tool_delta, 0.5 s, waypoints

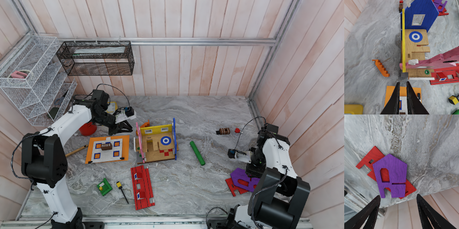R 343 786 344, 3 100 4, 37 -5 93, 68. L -199 723 509, 68 73 11, 15 0 -99, 15. Camera 877, 0 77 64, 100 0 0

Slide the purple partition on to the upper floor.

R496499512505501499501 L498500502500500500499
